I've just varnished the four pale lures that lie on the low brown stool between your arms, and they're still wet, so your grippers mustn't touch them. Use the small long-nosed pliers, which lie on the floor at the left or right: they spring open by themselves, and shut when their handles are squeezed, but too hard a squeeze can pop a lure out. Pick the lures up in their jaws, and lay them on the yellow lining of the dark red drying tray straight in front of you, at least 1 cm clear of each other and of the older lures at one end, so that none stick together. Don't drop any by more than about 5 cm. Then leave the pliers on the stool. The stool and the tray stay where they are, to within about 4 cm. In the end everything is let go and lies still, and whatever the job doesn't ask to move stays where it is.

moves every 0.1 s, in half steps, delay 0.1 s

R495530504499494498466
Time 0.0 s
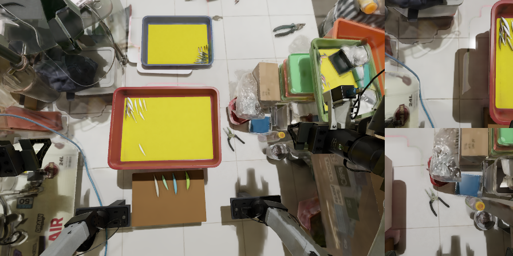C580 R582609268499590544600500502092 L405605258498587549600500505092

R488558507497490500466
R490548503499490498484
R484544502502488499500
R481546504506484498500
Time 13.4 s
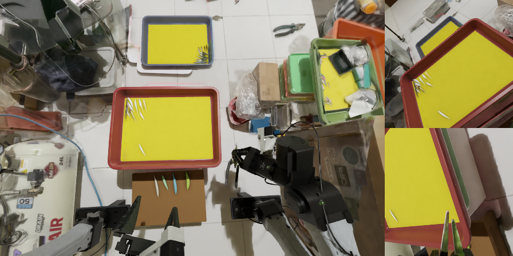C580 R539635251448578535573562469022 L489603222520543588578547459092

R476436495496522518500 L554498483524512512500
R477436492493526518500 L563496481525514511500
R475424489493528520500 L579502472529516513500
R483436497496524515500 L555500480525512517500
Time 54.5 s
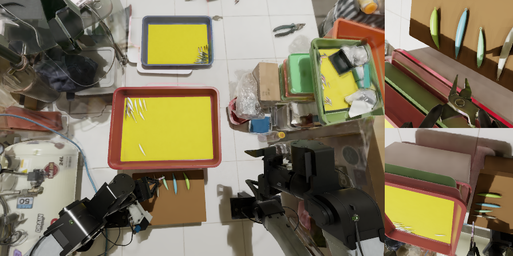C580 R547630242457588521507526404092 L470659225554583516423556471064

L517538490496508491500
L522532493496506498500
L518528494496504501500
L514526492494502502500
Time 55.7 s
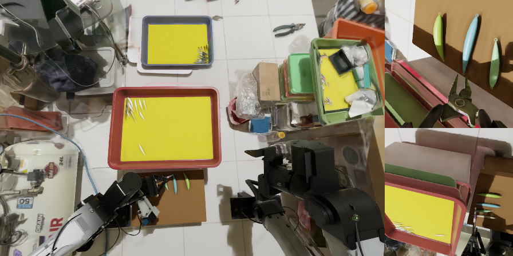C580 R547630242457588521507526404092 L476668226558580514425560472064

L500508497
L500508497
L500508497
L499506498
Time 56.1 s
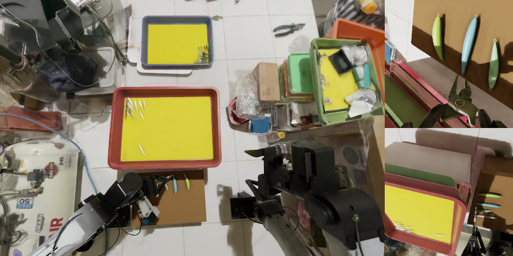C580 R547630242457588521507526404092 L476668225558581514424559471064

hold
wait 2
L506506498
L510512500
L510516497
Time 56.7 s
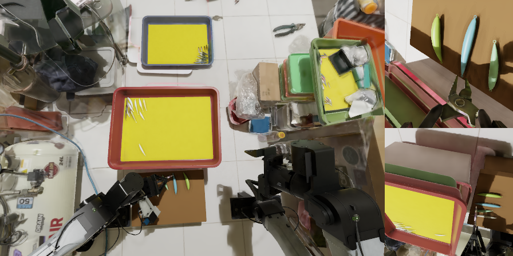C580 R547630242457588521507526404092 L476669226558580514424559472064

L506518498
L507516500
L504512502
L503510500
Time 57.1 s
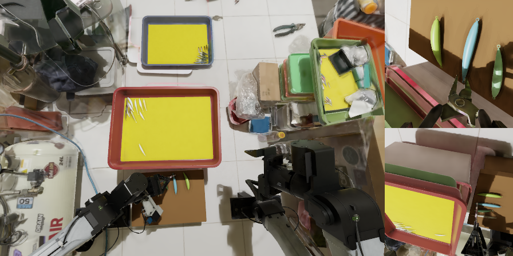C580 R547630242457588521507526404092 L478672226558581514424559472064

L503510500
L503508500
L499506498
hold
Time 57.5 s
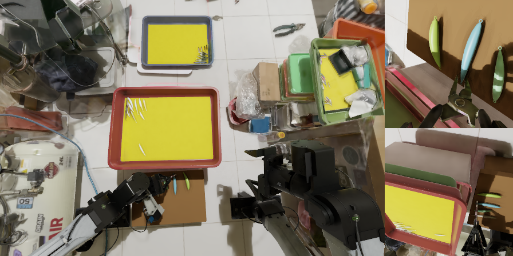C580 R547630242457588521507526404092 L479673226557581514424559472064

hold
hold
hold
L500500500500500500493
L500500500500500500493
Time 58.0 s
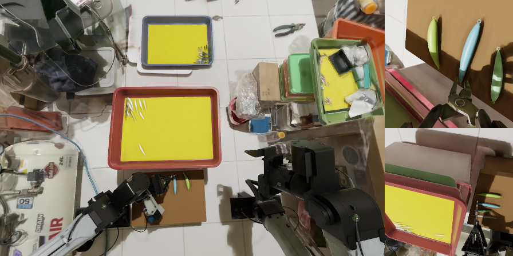C580 R547630242457588521507526404092 L479673226557581514424559471061

hold
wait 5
L500484500
L500470500
L501454502
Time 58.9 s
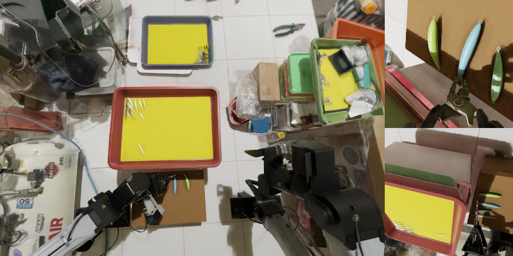C580 R547630242457588521507526404092 L478673225557581513424558471060

L510440507
L518444514505500494500
L520450517507500490500
L516464515506500491500
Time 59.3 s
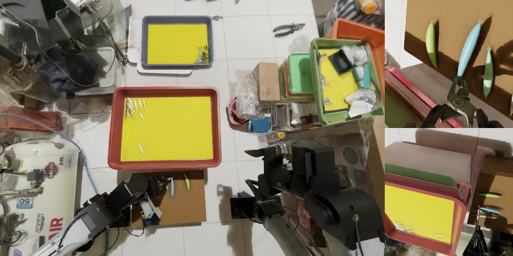C580 R547630242457588521507526404092 L477669224555583512422556470060

L514470512505500494500
L514470512505500494500
L514470512505500494500
L513474511505500494500
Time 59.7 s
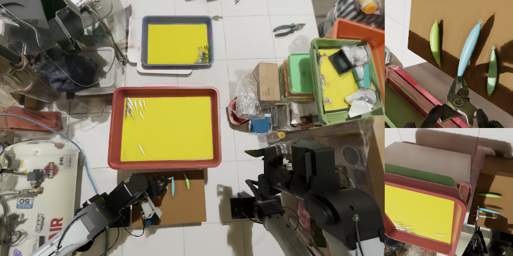C580 R547630242457588521507526404092 L478668225556582513423557471060

L508484507
L502494503
hold
hold
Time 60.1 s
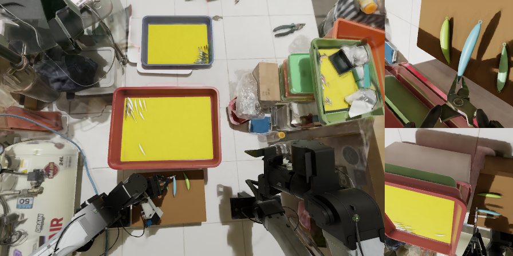C580 R547630242457588521507526404092 L479666225557581514424558471060

L499460498498496501500
L496420498497492502500
L502380503500488497500
L506366505502484496500
L502372506500482500500
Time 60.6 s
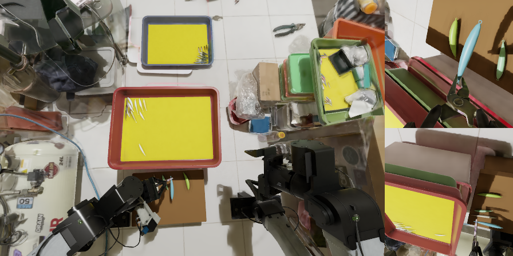C580 R547630242457588521507526404092 L477652224554583513424556467060

L500376510498478501500
L506386535497472502500
L513398558495466506500
L518438579493464508500
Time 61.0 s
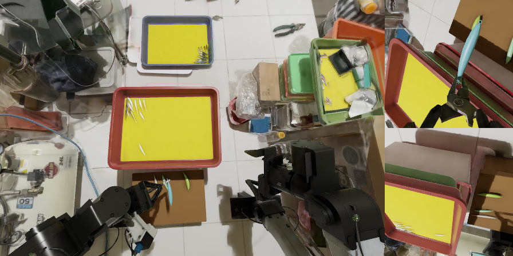C580 R547630242457588521507526404092 L478626227552583518427555458060

L516472593493462510500
L510492592493464510500
L512500591493466510500
L513506592492468509500
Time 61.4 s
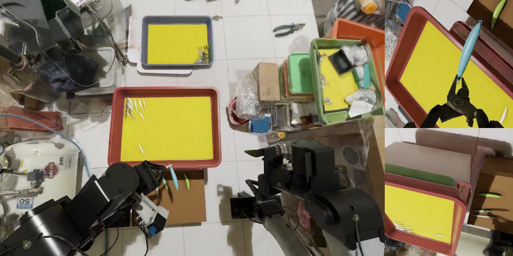C580 R547630242457588521507526404092 L481621241545586524434551444060

L513510592492468509500
L511514593492468509500
L513514592493468510500
L511514593493468510500
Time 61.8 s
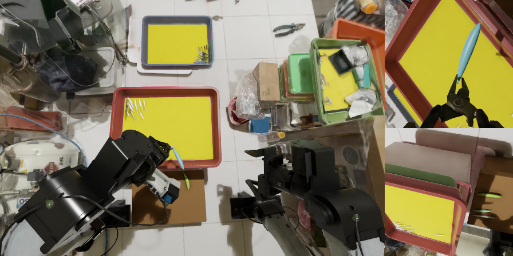C580 R547630242457588521507526404092 L485620255539588527442546433060

L511516593493468510500
L510516595492468509500
L511516596492468509500
L511524596492468509500
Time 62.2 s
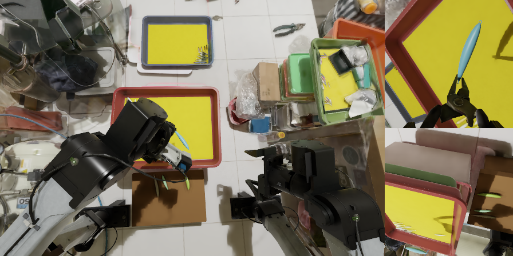C580 R547630242457588521507526404092 L487620268532590529450542424060

L513532595493468510500
L507538584493470510500
L504556574494472509500
L502568563496476508500
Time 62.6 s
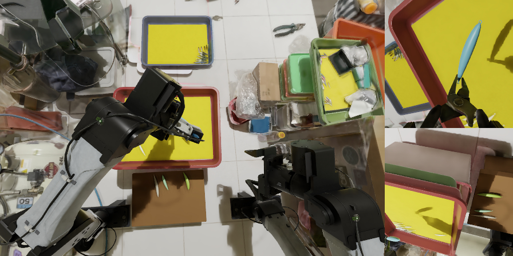C580 R547630242457588521507526404092 L491622281525592530459538417060

L498564548495482506500
L499562536496486505500
L497558527498490504500
L493562518496492505500
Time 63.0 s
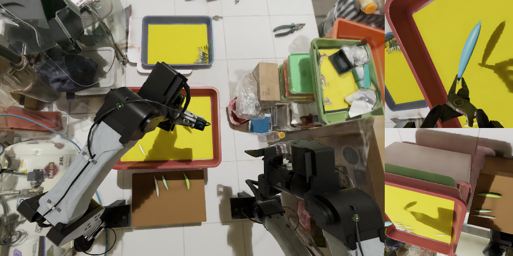C580 R547630242457588521507526404092 L492629288522592531466537414060

L488566507494494509500
L486550505496494508500
L485540503498496507500
L487534502496496505500
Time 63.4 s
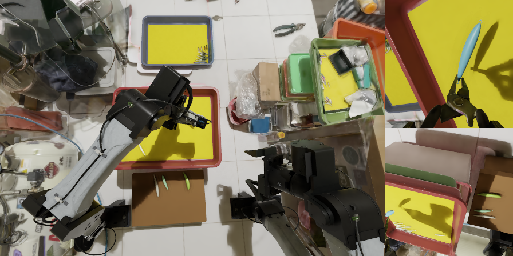C580 R547630242457588521507526404092 L493636289521593530466536413060

L486534501496496505500
L486532501
L486534501
L484524499
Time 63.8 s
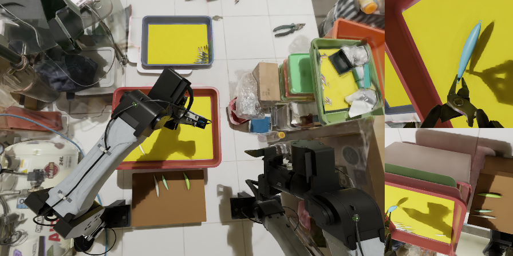C580 R547630242457588521507526404092 L493639290520593529466535413060

L484514499
L484510499
L486508501
L484508499
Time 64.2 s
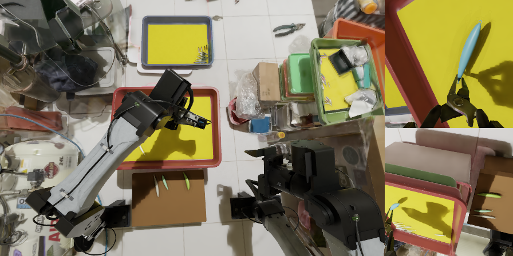C580 R547630242457588521507526404092 L493641289520594529466534412060

L486502501
L491500502
L496496501
hold
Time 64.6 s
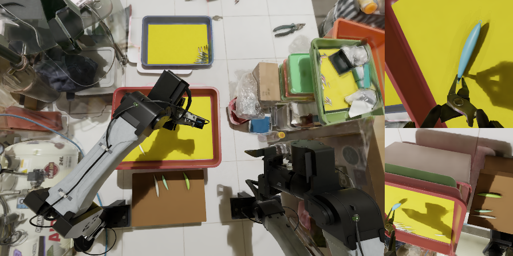C580 R547630242457588521507526404092 L491642289518594529467534412060

hold
hold
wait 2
L501508502
L501514502
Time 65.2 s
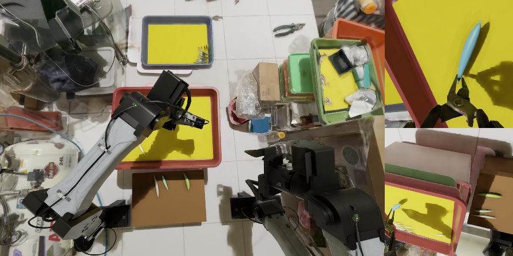C580 R547630242457588521507526404092 L491642289518594529467534412060

L500512500
L499510498
L500508500
L500506497
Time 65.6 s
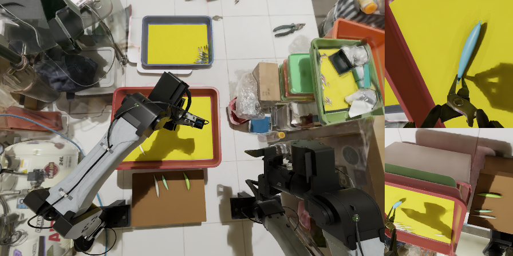C580 R547630242457588521507526404092 L491644290518594529467534412060

hold
hold
hold
hold
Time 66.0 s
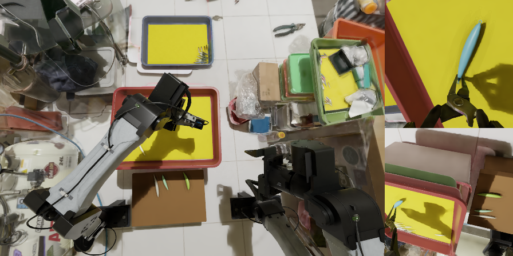C580 R547630242457588521507526404092 L491644289518594529467534412060

L500500500502500499504
hold
hold
hold
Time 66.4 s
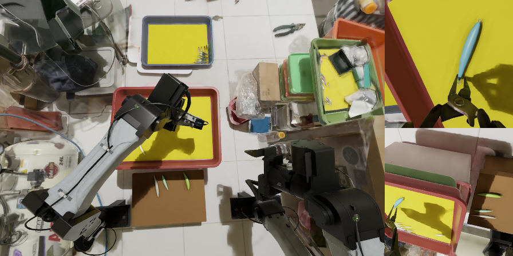C580 R547630242457588521507526404092 L491644289518594530467534412062

hold
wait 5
L499478498
L498456497
L493420483502504499500
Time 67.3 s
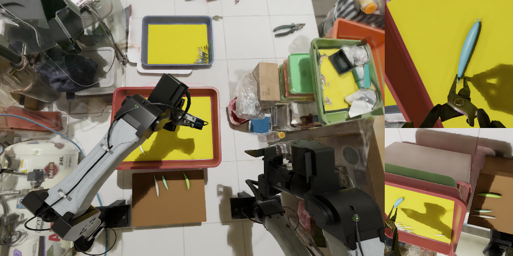C580 R547630242457588521507526404092 L489643288517595528467532411062

L491394474506506495500
L480388453508510494500
L474382437513516491500
L472396431513522488500
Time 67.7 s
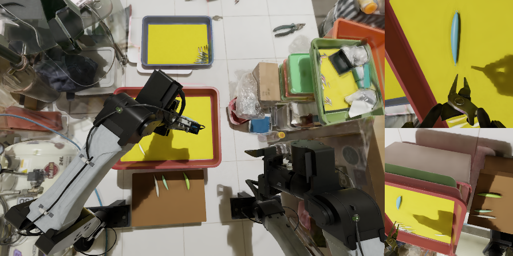C580 R547630242457588521507526404092 L485628282518594530466535412062

L470428425508524491500
L473464426500526497500
L476488426499528498500
L475498422499530498500
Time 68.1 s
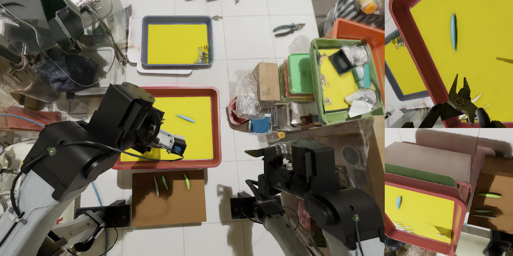C580 R547630242457588521507526404092 L478615270526590534461542418062

L475492422502532496500
L476492421505534494500
L476500421504534492500
L478510422502534493500
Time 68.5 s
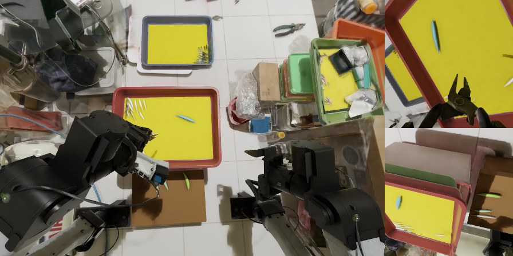C580 R547630242457588521507526404092 L471613257533588535452547426062

L480522423502534493500
L482530424504536495500
L480536425502536496500
L482542431504534495500
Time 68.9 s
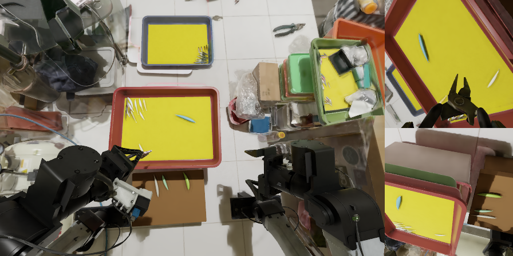C580 R547630242457588521507526404092 L466615245540586534445551434062

L484550435502532493500
L484556437501532494500
L486562443499530496500
L489568448500530497500
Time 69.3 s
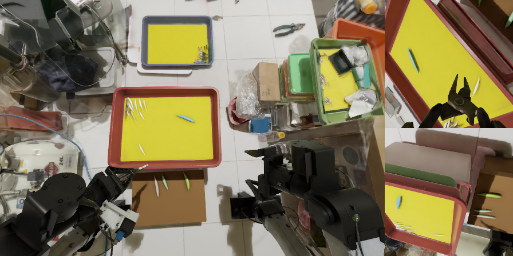C580 R547630242457588521507526404092 L461623235547582532439556444062

L491570450500528497500
L494576455498526497500
L496578461498522497500
L497578462498522497500
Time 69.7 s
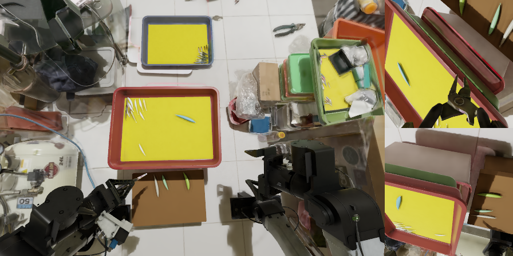C580 R547630242457588521507526404092 L457635226552579531435561454062

L498584467496520498500
L500584473496518498500
L501584474496516498500
L502582479494514499500
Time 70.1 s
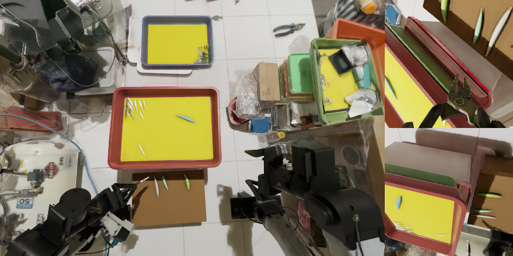C580 R547630242457588521507526404092 L455649223555579529433562459062

L504574482494512499500
L504564485494510499500
L505552486494510499500
L506540488494508499500
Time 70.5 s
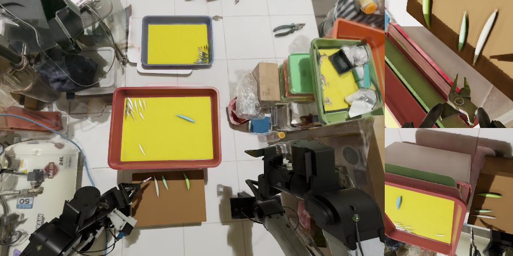C580 R547630242457588521507526404092 L455659222555578528432562461062

L505532489492508499500
L505528489492506499500
L506526491492508499500
L507524490493508500500
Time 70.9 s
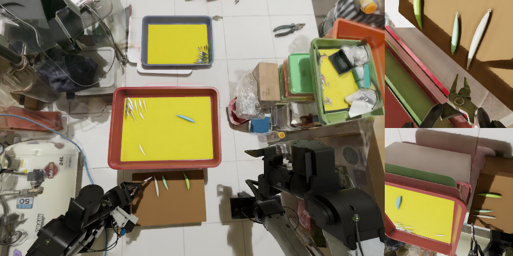C580 R547630242457588521507526404092 L455664222556578528432562461062

L506524488493508500500
L505526486493506500500
L503524488493506500500
L505516489493506500500
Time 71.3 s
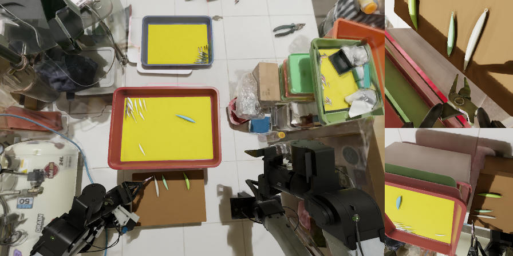C580 R547630242457588521507526404092 L454668222556578528432562461062

L506510491493506500500
L506508491493506500500
L505508489493506500500
L505508489493506500500
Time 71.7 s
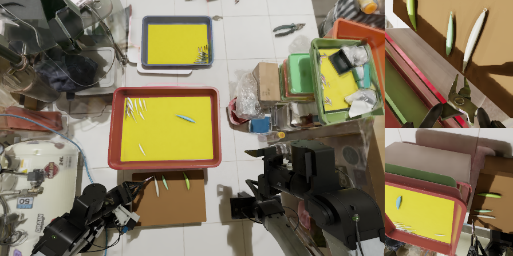C580 R547630242457588521507526404092 L455668222556578528432563461062

L506508488493506500500
L505508489493506500500
L504506492494504499500
L504502495
hold
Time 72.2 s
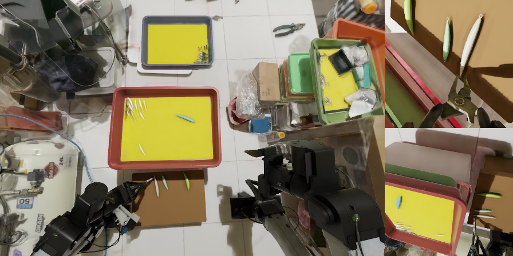C580 R547630242457588521507526404092 L455669221557579525432562461062

hold
hold
hold
L501508502
L502514503502500499500
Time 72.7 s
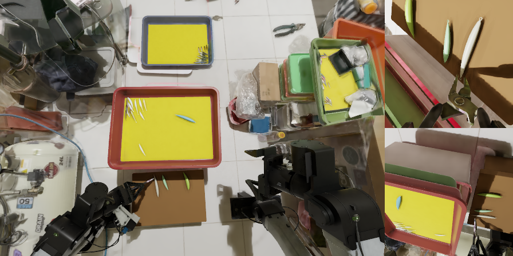C580 R547630242457588521507526404092 L455669221557578525432562461062

L501520502
L503518500
L507516502
L506512501
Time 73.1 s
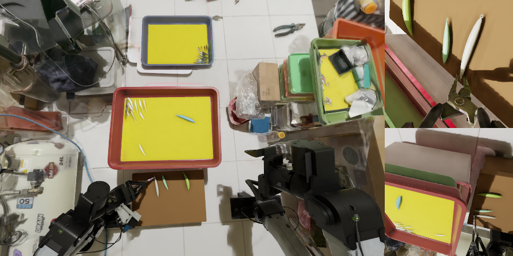C580 R547630242457588521507526404092 L456671222558577525432563463062

L504512499
L503510500
L501508502
L497506500
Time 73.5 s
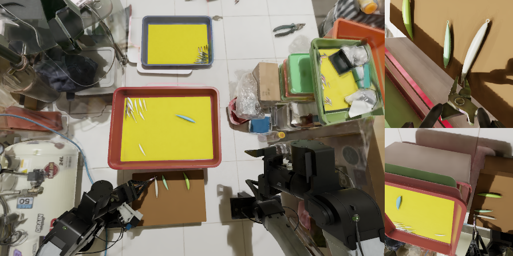C580 R547630242457588521507526404092 L458672222559577524432563463062

L497504500
L497502502
L497502502
L497502502
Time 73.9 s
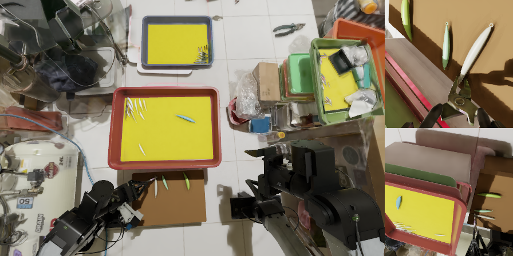C580 R547630242457588521507526404092 L458673221558578524432563462062

hold
hold
hold
hold
